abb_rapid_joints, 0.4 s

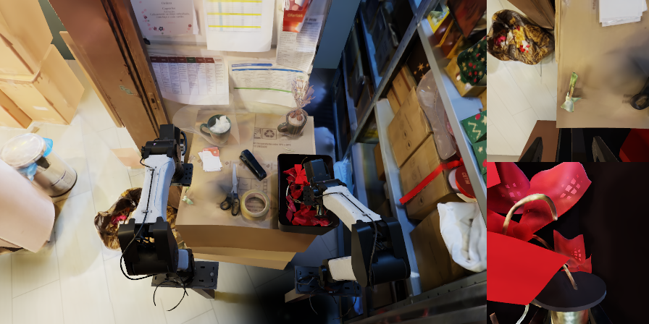R joints 13 82 41 -32 18 8, 280 -218 38, 34 -23 -91, 0 -97 25, 28. L joints 6 81 69 -70 -1 6, 264 263 147, 13 4 -99, 0 -100 -4, 46. Camera -122 42 979, 49 2 -87, 5 -100 1
T_ROB_R: MoveAbsJ [13.0,82.2,40.7,-31.8,17.7,7.6], vmax, fine, tool0;
T_ROB_R: g_MoveTo 28.2;
T_ROB_L: MoveAbsJ [6.1,81.2,69.0,-70.0,-1.2,6.2], vmax, fine, tool0;
T_ROB_L: g_MoveTo 45.7;

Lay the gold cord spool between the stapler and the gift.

T_ROB_R: MoveAbsJ [13.3,80.8,43.5,-36.7,17.3,8.0], vmax, fine, tool0;
T_ROB_R: g_MoveTo 20.9;
T_ROB_L: g_MoveTo 46.0;
